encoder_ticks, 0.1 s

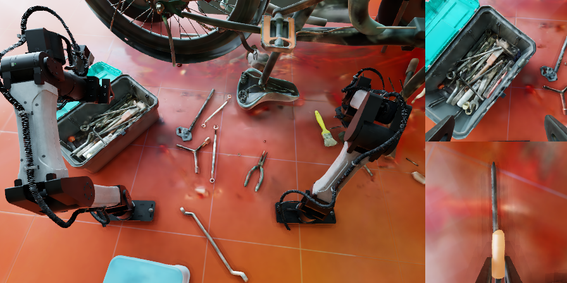R joints -25 114 71 -29 20 44, 357 -545 29, 13 -44 -89, -96 -29 1, 13. L joints 12 77 98 -85 6 12, 273 352 314, 46 -2 -89, -3 -100 1, 94. Camera -154 -4 860, 45 2 -89, 2 -100 -1
1761,3343,2860,1722,2275,2549,13,2188,2926,3167,1084,2120,2186,94

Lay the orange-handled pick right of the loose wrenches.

1782,3295,2853,1686,2302,2582,0,2188,2926,3167,1084,2120,2186,94
